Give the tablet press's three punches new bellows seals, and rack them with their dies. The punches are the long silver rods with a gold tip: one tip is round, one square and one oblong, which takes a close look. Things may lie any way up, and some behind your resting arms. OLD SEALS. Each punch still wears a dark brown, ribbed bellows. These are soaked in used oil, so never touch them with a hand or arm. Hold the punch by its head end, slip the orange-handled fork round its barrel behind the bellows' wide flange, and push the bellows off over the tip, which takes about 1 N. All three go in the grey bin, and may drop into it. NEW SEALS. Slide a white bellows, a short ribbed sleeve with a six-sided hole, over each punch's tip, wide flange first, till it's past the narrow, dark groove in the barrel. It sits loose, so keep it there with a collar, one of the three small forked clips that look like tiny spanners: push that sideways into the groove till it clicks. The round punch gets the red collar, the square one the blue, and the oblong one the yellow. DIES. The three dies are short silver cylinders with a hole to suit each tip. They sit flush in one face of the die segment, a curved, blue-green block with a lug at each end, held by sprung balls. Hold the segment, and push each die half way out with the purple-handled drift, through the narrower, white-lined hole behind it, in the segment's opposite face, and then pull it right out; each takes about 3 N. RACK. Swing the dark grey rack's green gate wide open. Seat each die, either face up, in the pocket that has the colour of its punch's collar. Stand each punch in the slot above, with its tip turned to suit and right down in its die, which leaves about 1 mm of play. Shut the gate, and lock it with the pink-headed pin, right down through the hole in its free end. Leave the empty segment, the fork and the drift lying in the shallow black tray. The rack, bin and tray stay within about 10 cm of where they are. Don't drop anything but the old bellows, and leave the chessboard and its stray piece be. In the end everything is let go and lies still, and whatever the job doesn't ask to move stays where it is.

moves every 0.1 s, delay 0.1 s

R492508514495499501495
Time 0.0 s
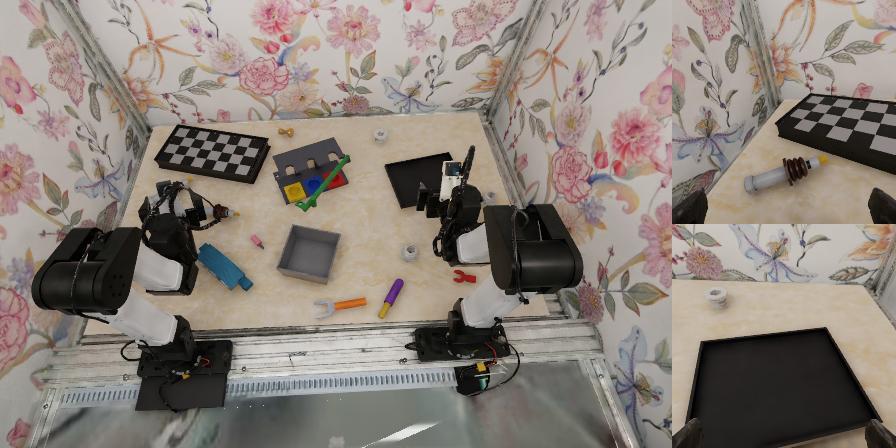C558 R562684392501531595600497499094 L392672380460506591590520538094

R485517527489498502495
R474516551488497502490
R469512565489498502492
R466510572490499502488
R466511572490500501492
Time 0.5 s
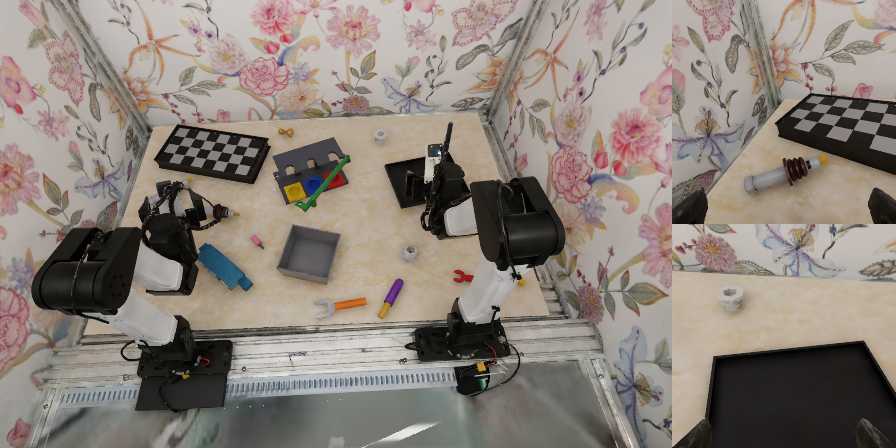C558 R553687409496539592600498505081 L392672380460506591590520538094

R467512571491501501488
R467514570492502501492
R466509571495502502489
R466505572498501502493
R475512558
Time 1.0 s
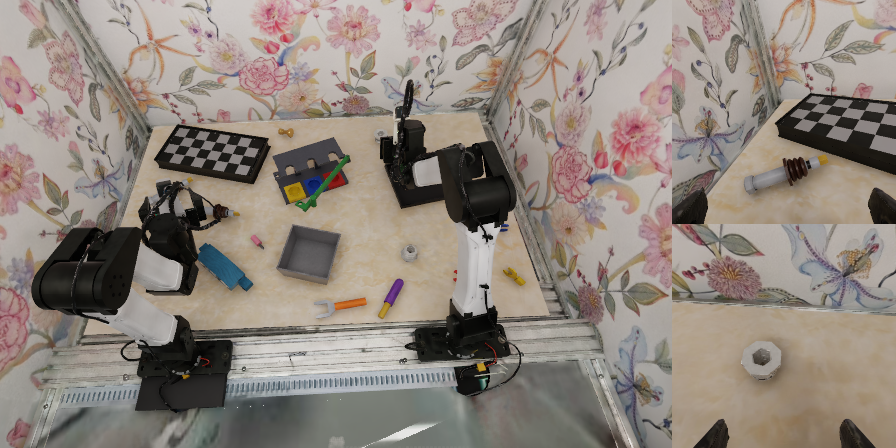C558 R536688441493543590600500508063 L392672380460506591590520538094

R484521545
R494524522497503500500
R498520509497503500500
R499509502498502500500
R498501503
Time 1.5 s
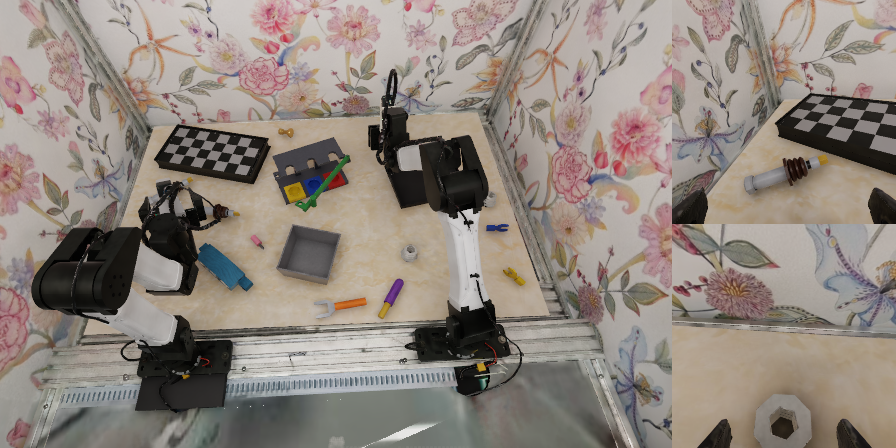C558 R530693454493544589600500508061 L392672380460506591590520538094

R498500503
R498500503
R498500503
R499501502
R500503501
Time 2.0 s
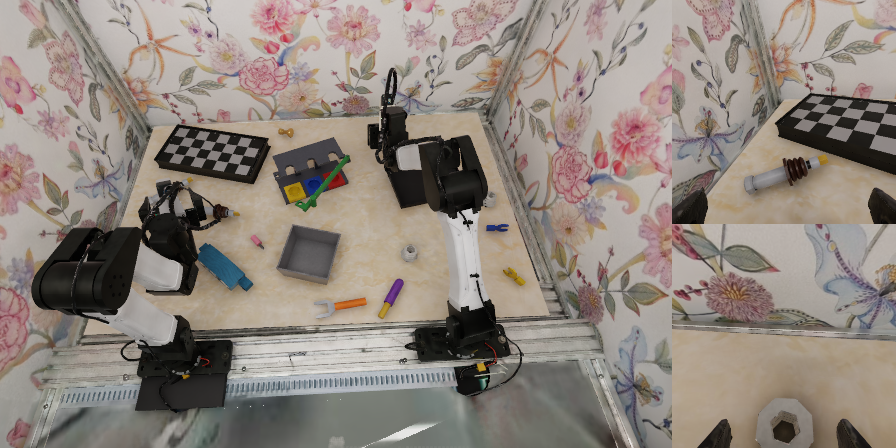C558 R530692455493544590600501507061 L392672380460506591590520538094

R501504500
R501502500
hold
hold
hold
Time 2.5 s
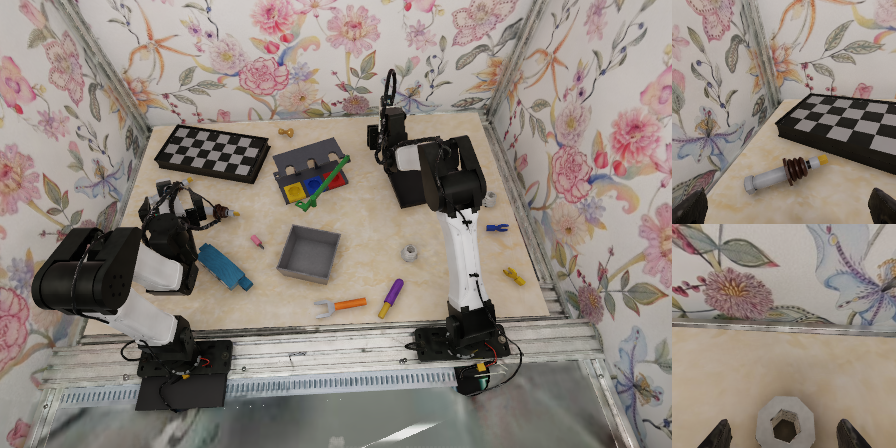C558 R530694455494544589600501507061 L392672380460506591590520538094

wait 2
R502510506499501500500
R504522511
R505528512498501500500
R505531508496501499500
R504518504
R504503504
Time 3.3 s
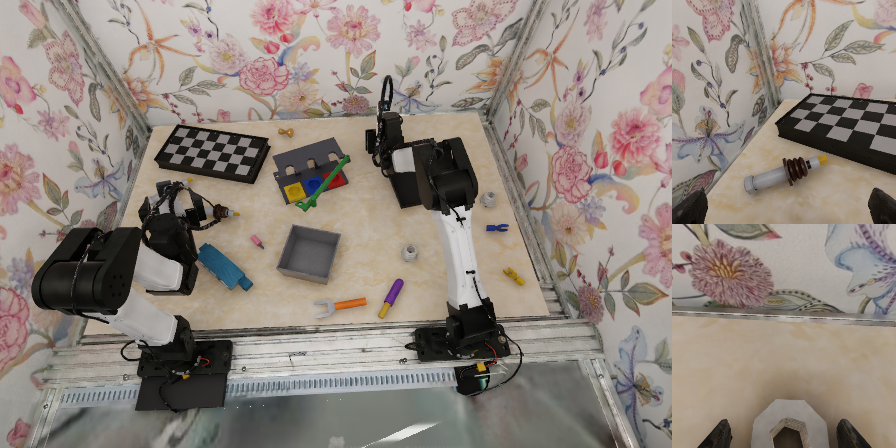C558 R529701458494546588600500507061 L392672380460506591590520538094

R504497502501501500460
R504497502501501500460
R504499501501501500460
R504499501501501500460
R504499501501501500460
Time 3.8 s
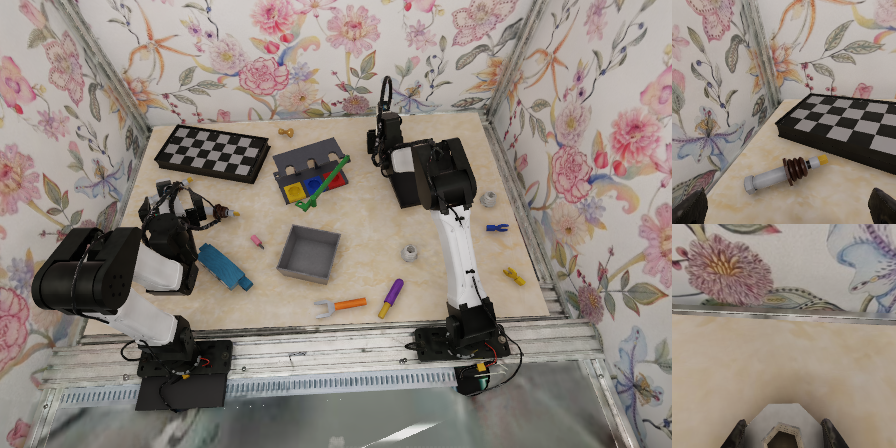C558 R529702459494547588600500507042 L392672380460506591590520538094

R503499501501501500460
R503499500
hold
R500489500502500501490
R500479499503500501490
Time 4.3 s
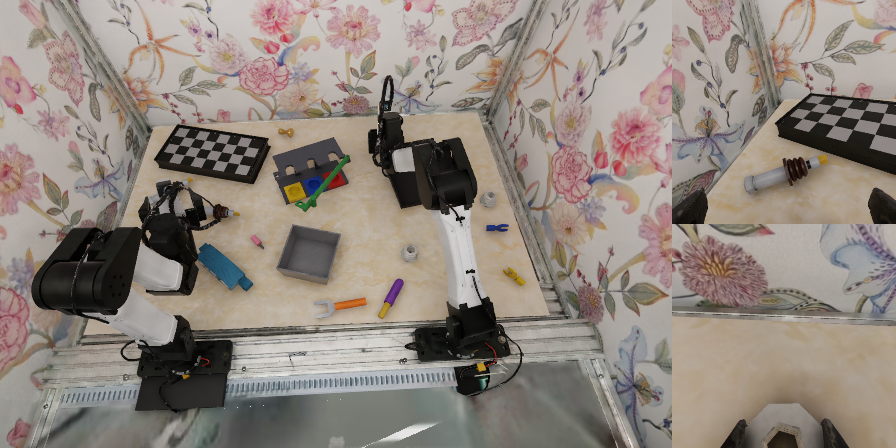C558 R530702459495547588600500506042 L392672380460506591590520538094

R500472499504500501490
R500463499506500501490
R500463499506500502490
R499464500506500502490
R499469501505500501490
R499476500504499501490
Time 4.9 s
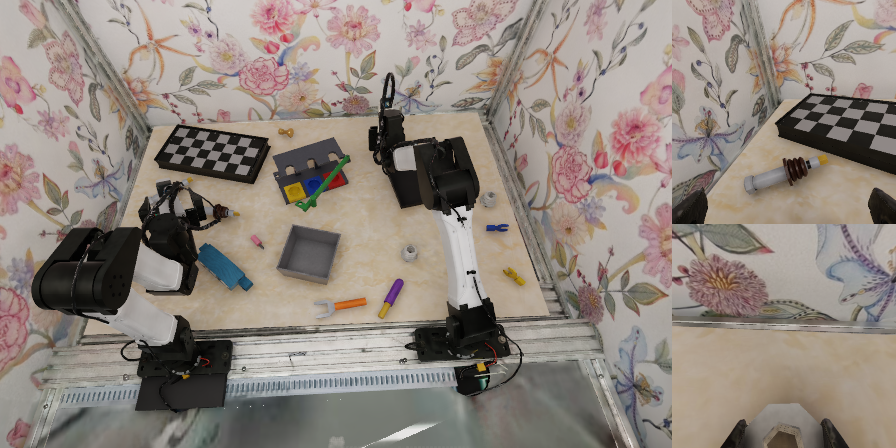C558 R530699459495545589600501505042 L392672380460506591590520538094

R499479499503499501490
R499478499503499501490
R499480500503499501490
R499485500
R499494500
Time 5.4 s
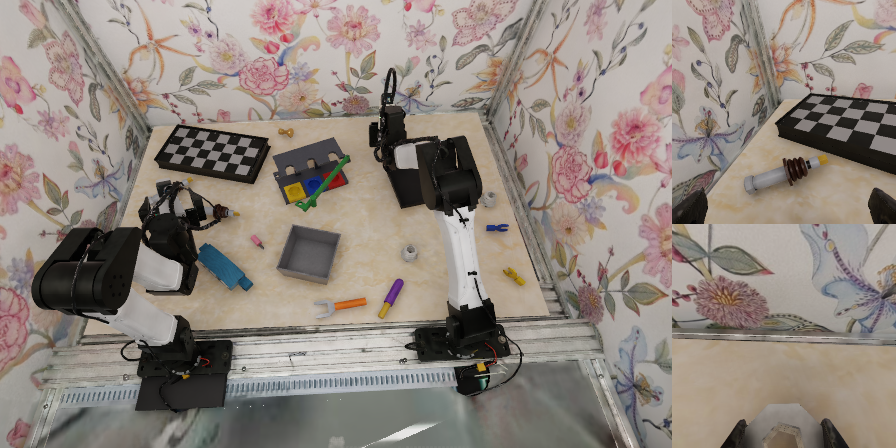C558 R530693459495542591600501505042 L392672380460506591590520538094

R499503499
R499506499
R499506499
R499505499
R499505499
R500505499
R500504500
R500504500
R500504500
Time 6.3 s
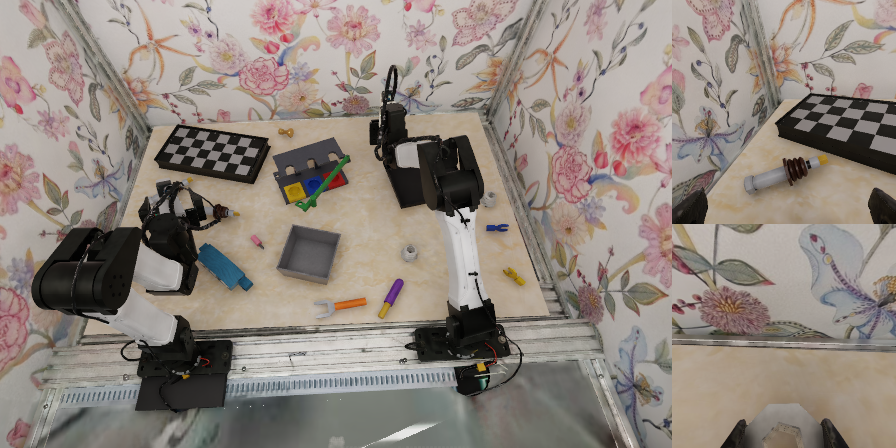C558 R530692459494541591600502506042 L392672380460506591590520538094

R500504500
R496517475485500504490 L505500499501501491483
R493531450470500510490 L509500499501501482483
R492527425460502514490 L527504495499505470489
R491508416460504516490 L543509493497509463500
R491493411461507516490 L553518488492510459500
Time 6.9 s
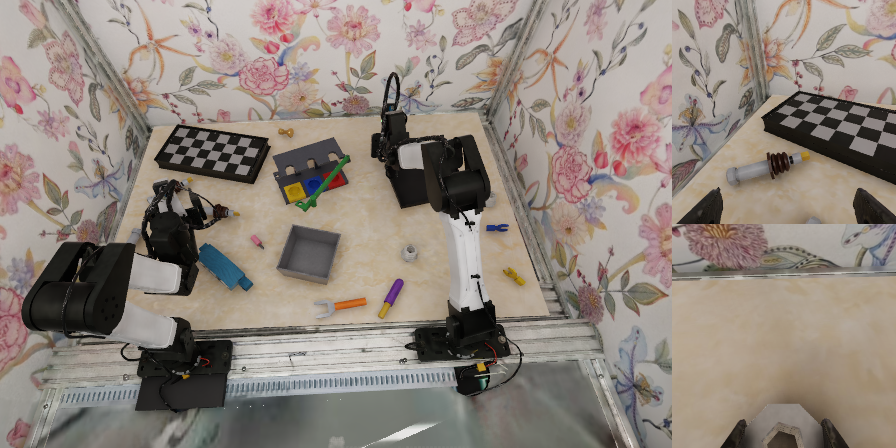C558 R531701445492564576600509503042 L397671379465511593594504534076

R490491408461508516490 L554527482487509457500
R489499403457510515490 L552530474483507458495
R491506398454512513490 L549530468481505459495
R492508396452514510490 L544528462479502461495
R492504394451515508490 L540526458477500463500
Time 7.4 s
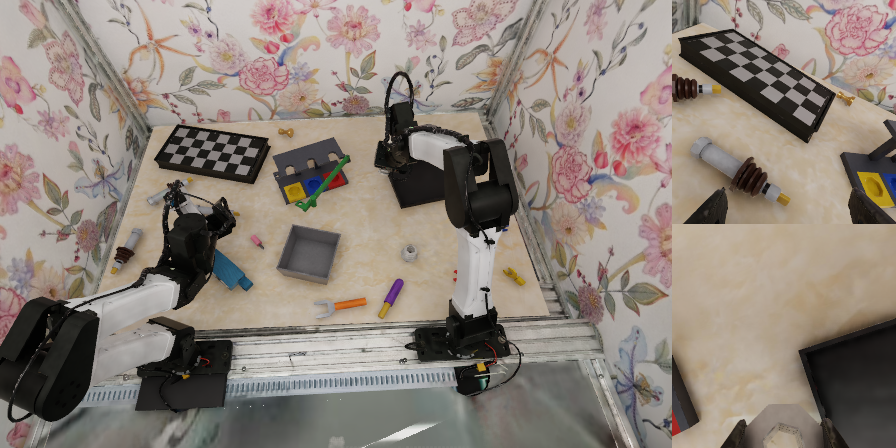C558 R530695416485589544596524484042 L420676371492531595589459521071

R492497404454515506490 L533524452475497466500
R492490416458514504490 L527522448474496469500
R492495439466511501490 L519521444472493473495
R493504454471508499490 L512520442471491476495
R495520467476504497490 L504517441470489482494
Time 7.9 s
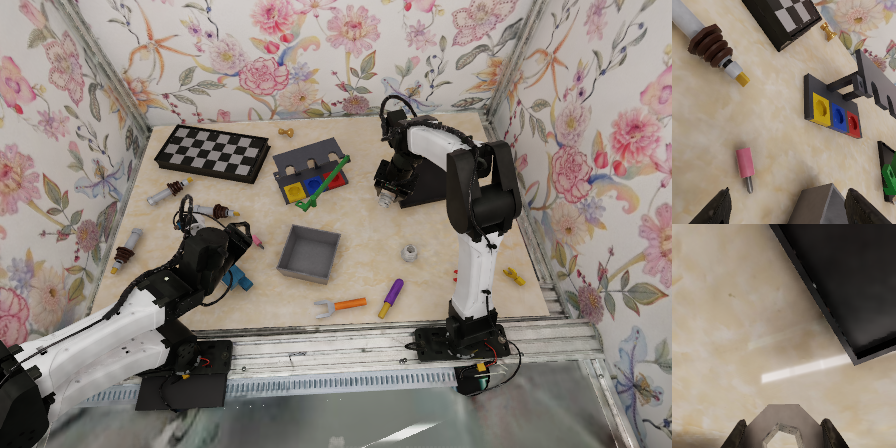C558 R528695389483599503590516460042 L436681354514552584566432531066

R498532475478502496490 L497515440470488486500
R500532479481501496490 L498509447472490495500
R499524485485500497490 L501506454475493502500
R499512488490500498490 L496520471478493516483
R498504490493500498490 L490535484479492527483
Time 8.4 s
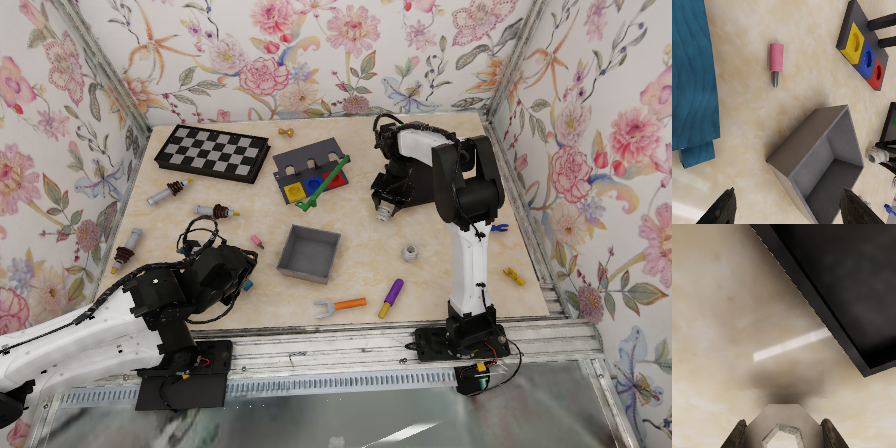C558 R528705385486598486589506455042 L443682336523571566554434552061

R499501489493500498514 L482541495483491529490
R499501489493500498513 L482533500487492526500
R499501489493499498513 L487513502494494514500
R499502488493499498500 L492499503499496506500
R501487491499495501500 L494495502501497503500
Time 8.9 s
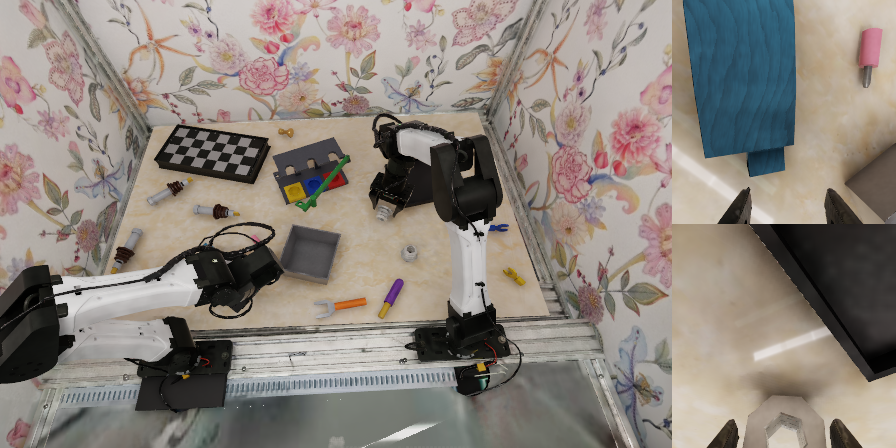C558 R527705385486598485589506454053 L441696332494588546566469569044

R502471496506492504500 L494495501501498502500
R502459495513478508500 L494495502501498502500
R502451492519466512500 L494495502501498503500
R502462477519450514500 L494496501501498502500
R503478466517439514500 L495497501
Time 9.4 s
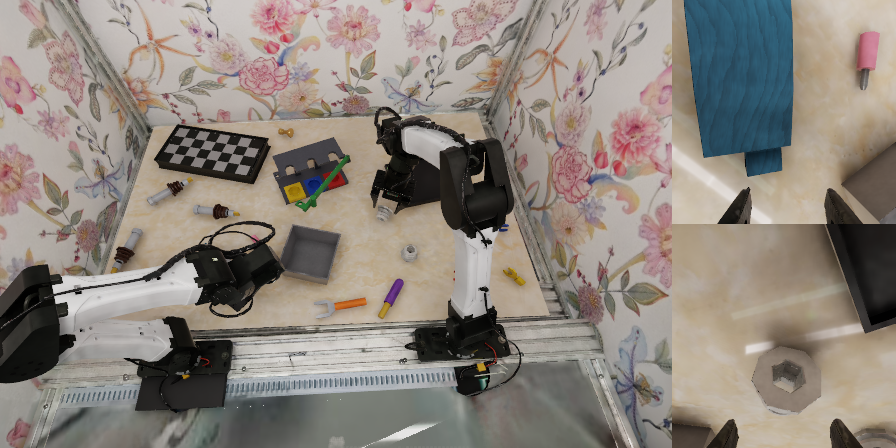C558 R527696381482598489596514474054 L441695332493588546565469569044

R502492458516431514500 L495499500
R501496457517427515500 L497499500
R500494459521426518495
R499491460525426520495
R499491461528426521494
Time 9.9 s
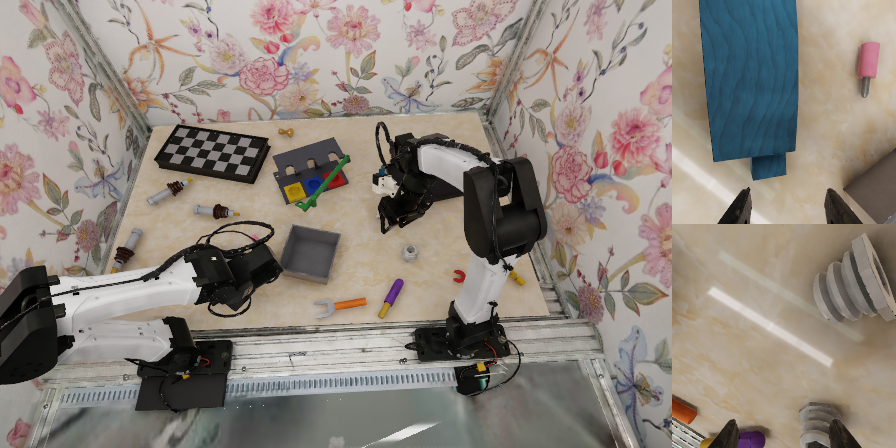C558 R529694363475596485580529552051 L440695332491588547564469570044

R498492461530427521500
R497493461532428520500
R497494461534429520500
R497494462537433518500
R497494464539436517500
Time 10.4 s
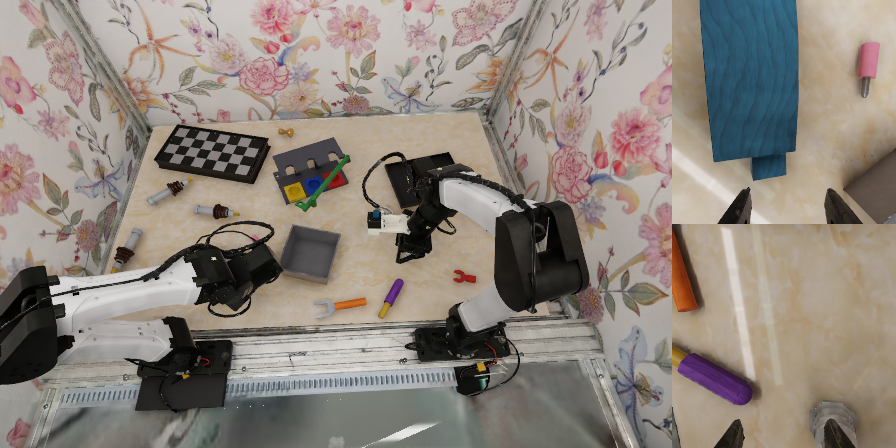C558 R531692345465593488505515599047 L440695332491588547564469570044

R496494473543447514495
R495495481545456512495
R494507482536469510500
R493519480526478507500
R494518487514486505500
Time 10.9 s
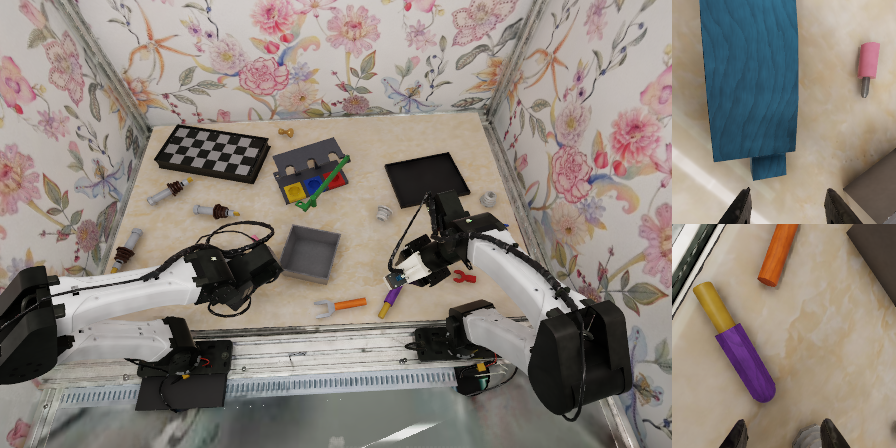C558 R531692333453588508453467582043 L440695332491588547564469570044

R494509496508491504500
R494499504506495504500
R495498504505497504500
R496498502503498503500
R496499501503498503500
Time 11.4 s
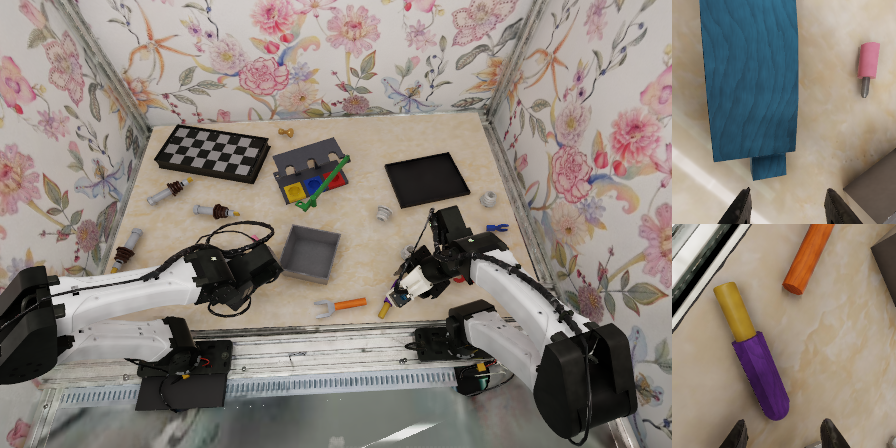C558 R531696330451586511447460575043 L440695332491588547564469570044

R497499500502499503500
hold
hold
hold
hold
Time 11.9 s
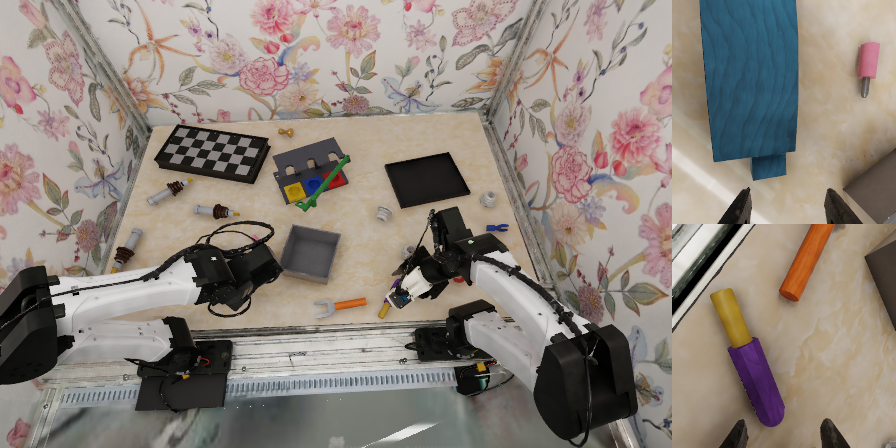C558 R530695330448585511446458573043 L440695332491588547564469570044

hold
hold
hold
R499505499494500498500 L498507501497499504500
R497509498489500497500 L496513502495498508500
R496512498485499496500 L494519502493497512500
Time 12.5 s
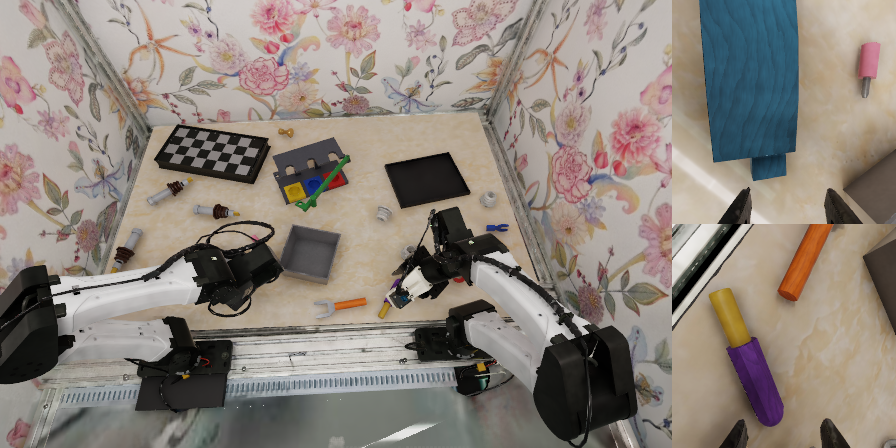C558 R530696330449585509446460574043 L440695332489588546565471571044

R495510501486499496500 L493521502492497513500
R494507504488499496500 L494519502492497512500
R493508503488499495500 L494517502493497511500
R493509501488498495500 L495514501494498509500
R494510500488498495500 L494512500495498508500
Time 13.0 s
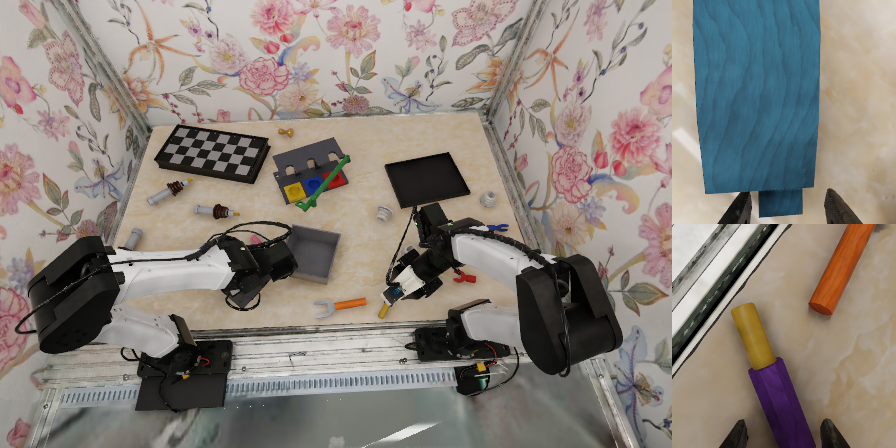C558 R528703328455588488442481579043 L438702334474589537565488575044

R496508501490499495500 L494510499496499506500
R497505501492499496500 L494509499496499506500
R497503502494500496500 L495507499497499505500
R497502501494500497500 L495505499497499504500
R498503501494500497500 L495503498498500503500
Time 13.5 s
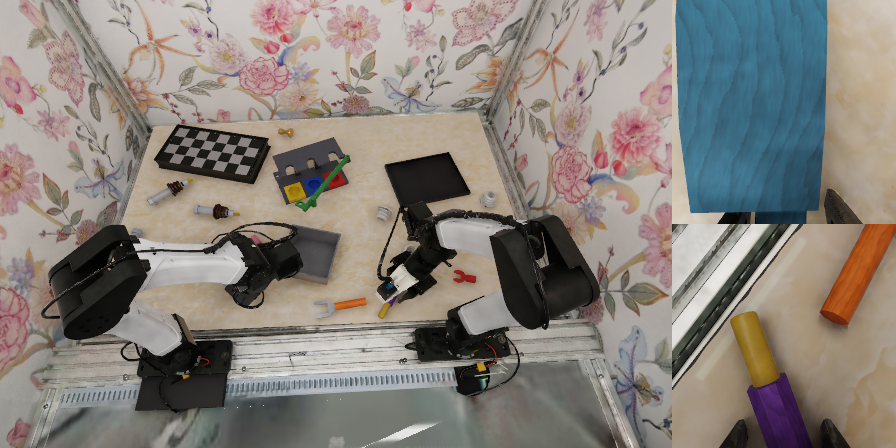C558 R527707327459588476440494580043 L438705334469589533564494577044

R498503500494499497500 L495503498498500502500
R498501500496499497500 L495503497498500502460
R498501500498499498500 L495503497498500503460
R499501500499499498460 L495503497498500503476
R500501500499500498460 L496503497498500502476
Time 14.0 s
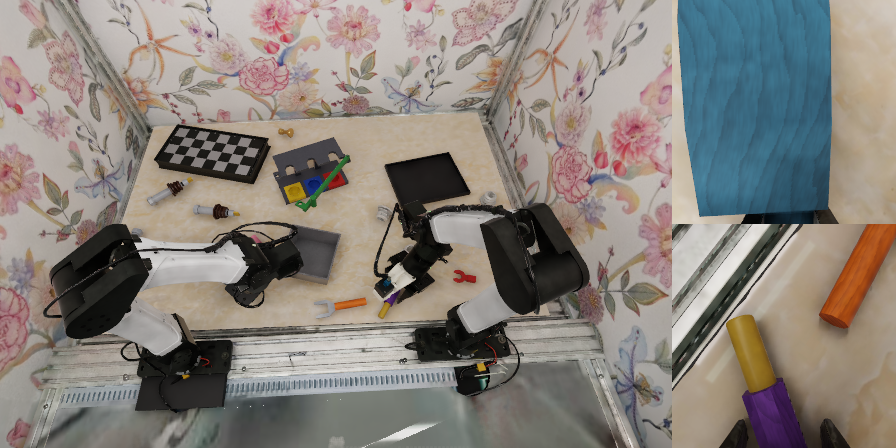C558 R526708327461587472440499580032 L438705334468589533564494577025

R500501500499500498479 L496503497498500502476
R500501499498500498479 L496503497
R501501500499500498479 L496503497
L496503497
R502501500 L497495498502500497490
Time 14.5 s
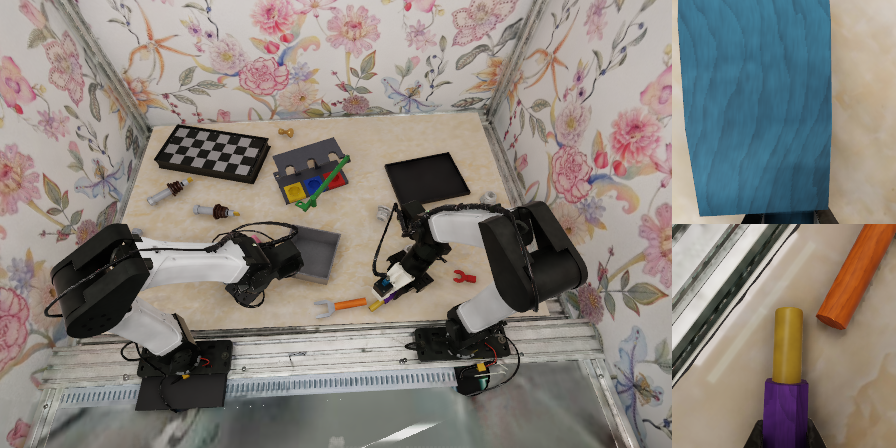C558 R526708327461587471440500580022 L438705334468589532564495577025

L497487498505500492490
R502494500506500501490 L498478498509500486490
R502487501512500503490 L499471500511500482490
R501480501518500506490 L501469503513500482490
R500476502522500508490 L499472504513500485490
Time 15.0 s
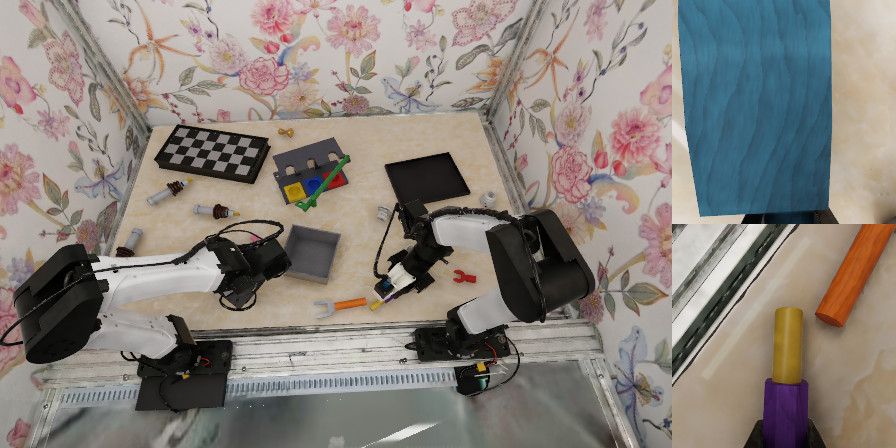C558 R526706328460589477440493580022 L438700333482590539562480576025

R500478500522500509490 L498482503509500491490
R500480499521500509490 L498490503506500496490
R500484499519500508490 L499495503504500499490
R500485500518500508490 L499496504503500500490
R500491499511500505490 L499496504503500500490
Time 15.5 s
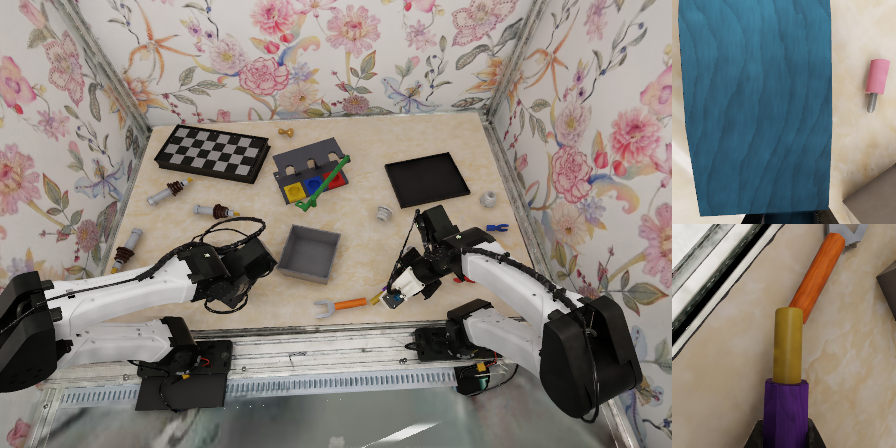C558 R526696328449586504443462573022 L437695333491589545559469574025

R500496499506499503490 L499496504504500500490
L500496504504500500490
L500496504504500500490
L500496504503500500490
L499496504
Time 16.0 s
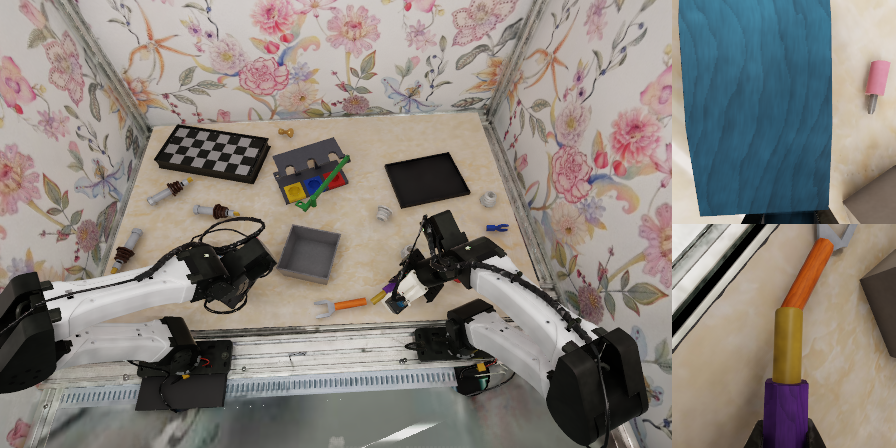C558 R526695328447584510444456570022 L437695333491589545559468574025

L499497503
R498499501 L500498502
R498498502
R498498501
R498498501
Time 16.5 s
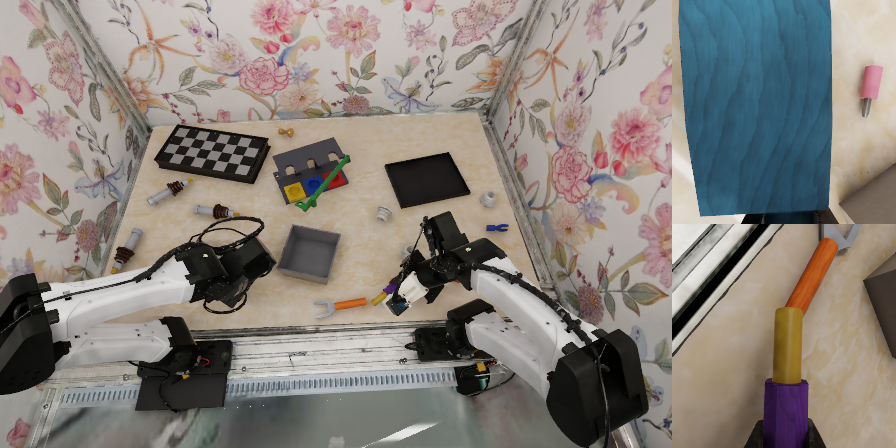C558 R527695327447584510443456569022 L437694334490588547559467574025

R498498501
hold
hold
hold
hold
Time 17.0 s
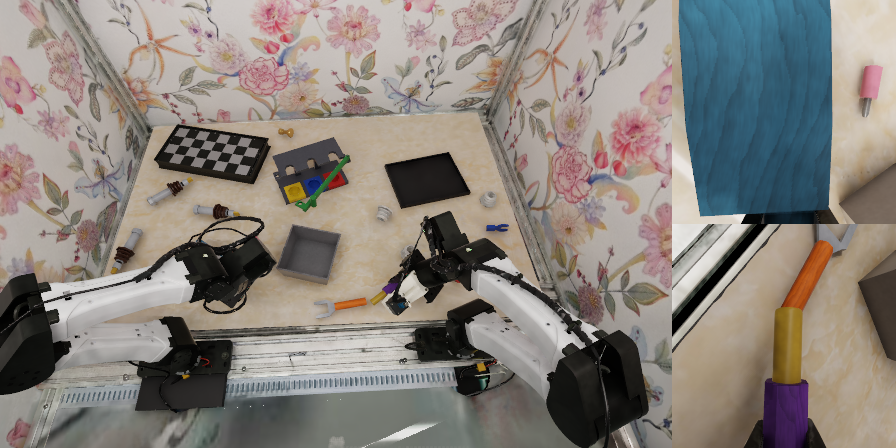C558 R526695328446583511444454569022 L437694334490588547559467574025

hold
R499493502487510497490 L514488512513513498490
R497485504474520495490 L527476525526525497490
R489465520469528493490 L534465530538534500490
R483450534471532492490 L537459529544536503490
R479442541475535492490 L538457528545533512490
R481442541477538491490 L538454528545528518490
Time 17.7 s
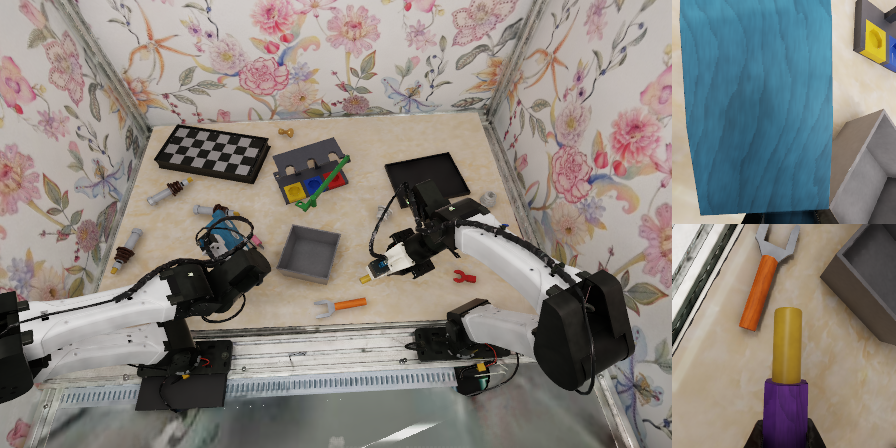C558 R522686334450587498457477587022 L443688339507572569576452543025

R482443537478539492490 L539452529543521523490
R483446536479540492490 L539451528542515526490
R482447538483537494490 L538457526536509527490
R480447540487534496490 L536460523532505526490
R475457536492524498490 L533466519525502519490
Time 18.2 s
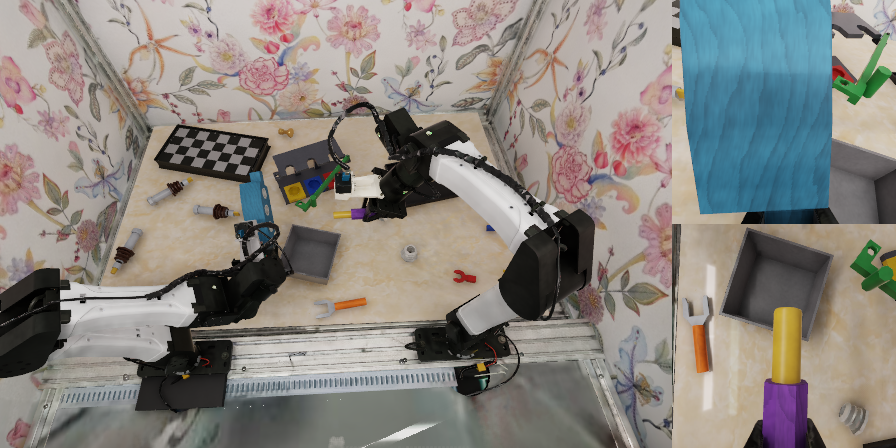C558 R509661355453588501498498600022 L455679348512541590598478497025

R470467530495516499490 L534468516520500511490
R470484517496506498490 L526470510514500501490
R470495510498501497490 L519474506510500495490
R477501505499499496490 L512478503507500491490
R481501504500498496490 L511481502505500490490
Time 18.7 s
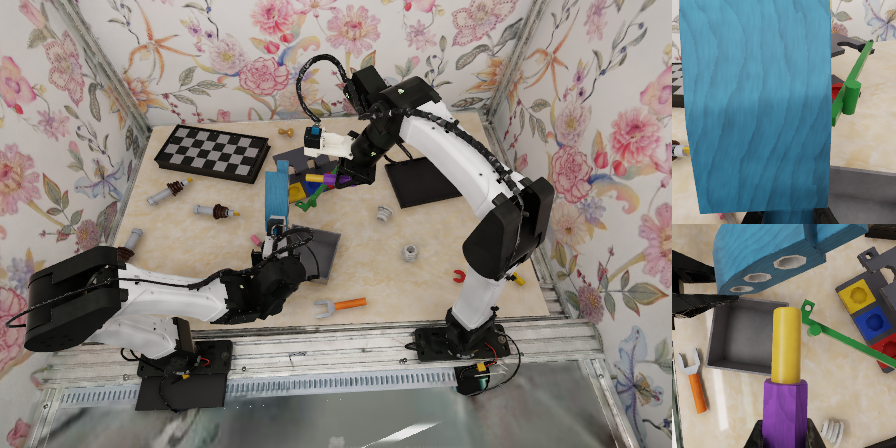C558 R495647367451587504514503599022 L462676353504527596599509493025

R490499504501500497490 L511484501504501490490
R496499504502501497490 L512486501503502490490
R501499502502501497490 L511487501502502490490
R501499502502501497490 L509490501502501492490
R500499502502501498490 L507493500501501494490
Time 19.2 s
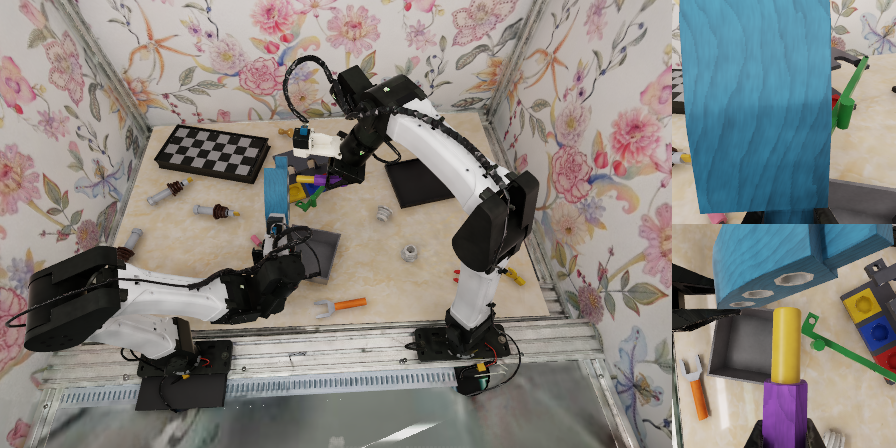C558 R491648367452588502512505599021 L463673354505523597600505494025

R500499503502501498490 L504497500500501496490
R500499502
R500499502
hold
hold
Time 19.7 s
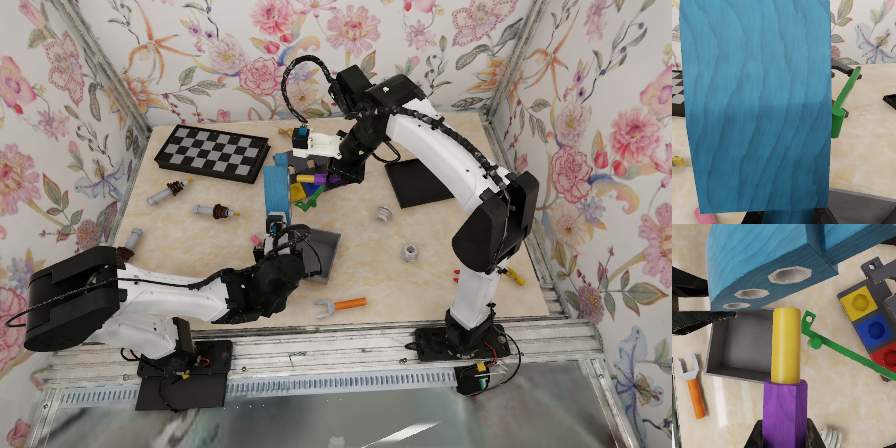C558 R491648367453588504513503599021 L465671354506521598600501494025

hold
hold
hold
hold
hold
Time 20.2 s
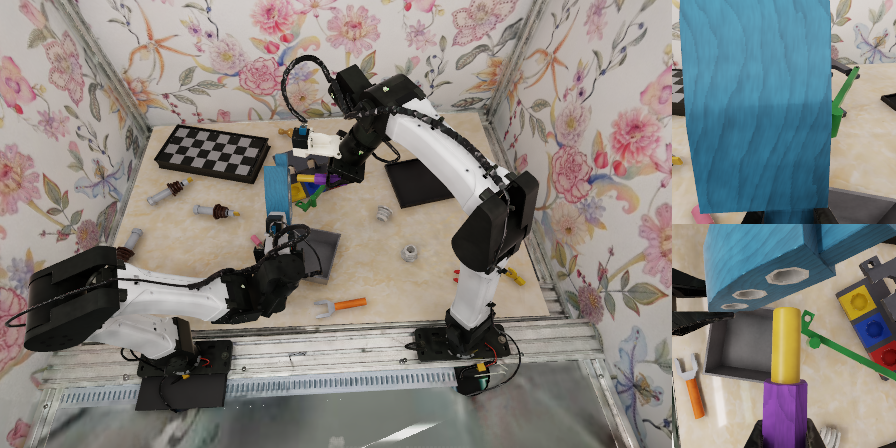C558 R491648368453588504513502599021 L465671354507522597600501493025

hold
hold
R497500502500497502490
R494500504501495504490
R493501506500494505490
R493502506500495505490
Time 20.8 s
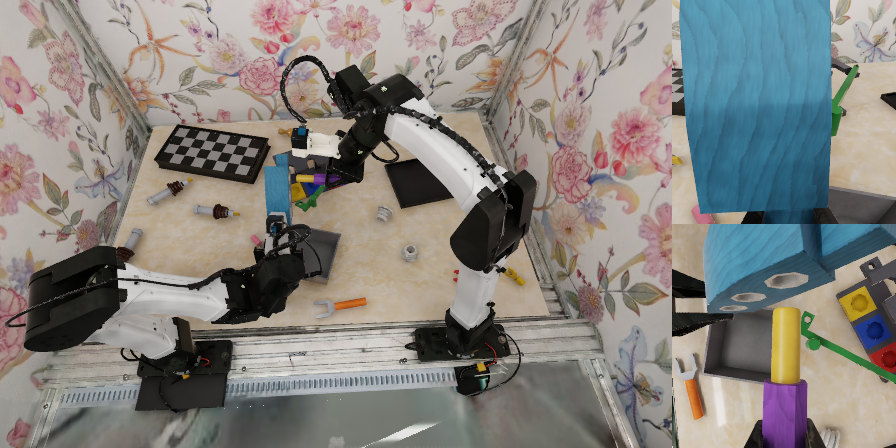C558 R490649368453588503512503599021 L465671354507522597600501493025

R494500505501496505490
R496498505501497504490
R492496503501497504490
R488497502501496504490
R486497502501495504490
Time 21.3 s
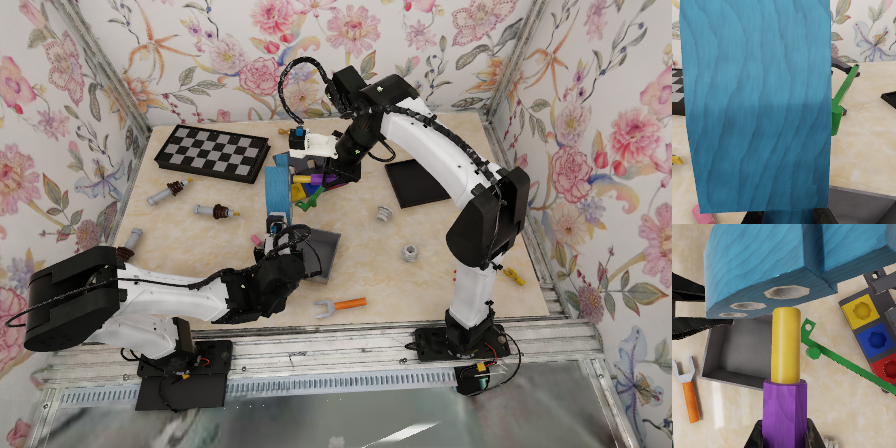C558 R488649369452588501509503600021 L465672354507522597600501493025

R485498502501495503490
R487497501501496503490
R491497499501497503490
R494497499501497503490
R495497499501498503490
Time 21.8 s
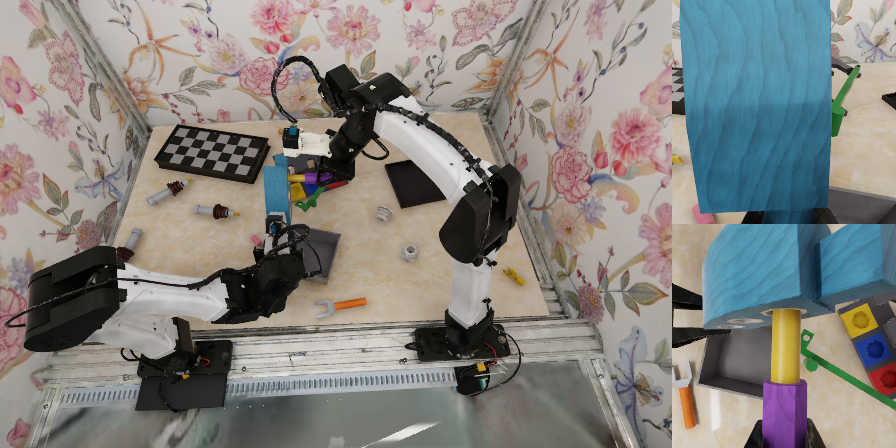C558 R485649370451587501507503600021 L465671354507522597600501493025

R495497500501498503490
R495497500501498503490
R496497500501498503490
R497498500501498502490
hold
hold
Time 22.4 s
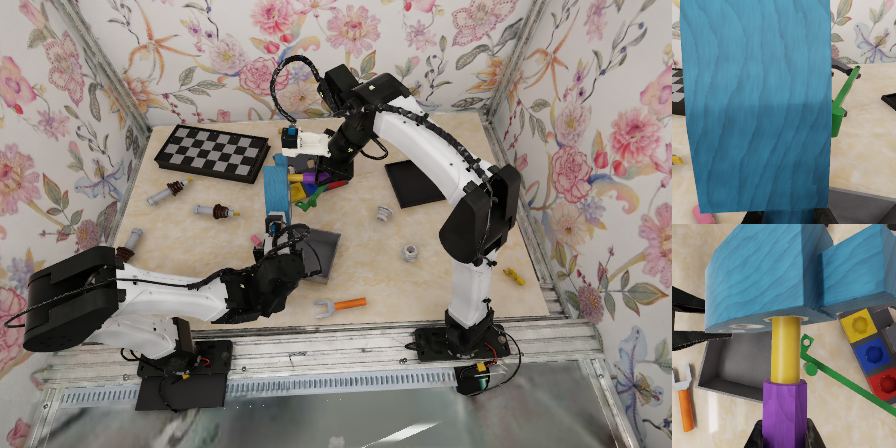C558 R484649370450587501505502600021 L465671354507522597600500493025

hold
R492498501500499503490 L503502499500502501490
R486498503501499504490 L505503498499504502490
R481497504502498504490 L506504498498505502490
R478497504502497504490 L507506497498505503490
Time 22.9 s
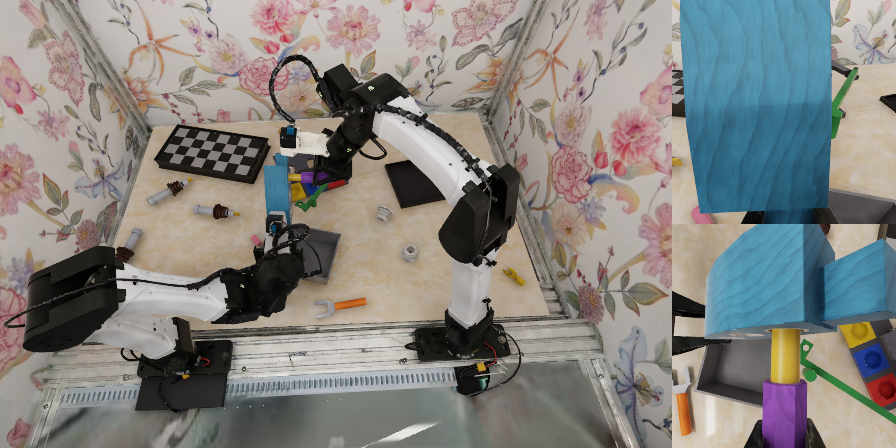C558 R483649370448586500503501600021 L465671354508522597600501492025

R480495504502497503490 L506506497498504502490
R482494504502498504490 L506506497498504502490
R484495503502498503490 L506506497498504502490
R486495503502499503490 L506506497498504502490
R484495503502498503490 L506506497498504502490
